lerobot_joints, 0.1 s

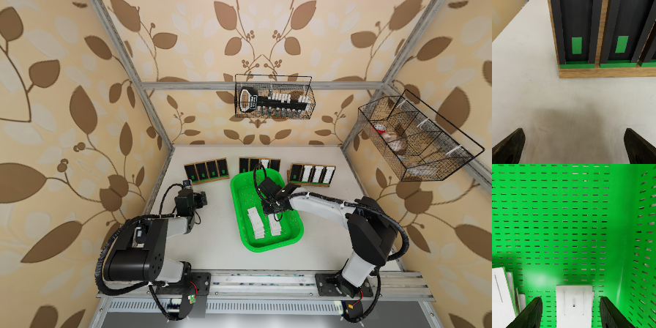R joints 45 105 71 -41 8 30, 292 -49 49, 28 8 -96, 24 -97 -1, 55. L joints 1 87 22 31 -10 -7, 361 340 43, 80 19 -56, 22 -97 -2, 94. Camera -47 61 792, 63 1 -77, 1 -100 -1
{"right_j1.pos": 44.8, "right_j2.pos": 104.9, "right_j3.pos": 71.0, "right_j4.pos": -40.8, "right_j5.pos": 8.5, "right_j6.pos": 30.0, "right_grip.pos": 58, "left_j1.pos": 0.7, "left_j2.pos": 87.4, "left_j3.pos": 21.7, "left_j4.pos": 31.3, "left_j5.pos": -10.2, "left_j6.pos": -6.7, "left_grip.pos": 100}

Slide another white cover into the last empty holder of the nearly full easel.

{"right_j1.pos": 44.5, "right_j2.pos": 107.3, "right_j3.pos": 69.2, "right_j4.pos": -38.8, "right_j5.pos": 8.4, "right_j6.pos": 29.8, "right_grip.pos": 58, "left_j1.pos": 0.7, "left_j2.pos": 87.4, "left_j3.pos": 21.7, "left_j4.pos": 31.3, "left_j5.pos": -10.2, "left_j6.pos": -6.7, "left_grip.pos": 100}
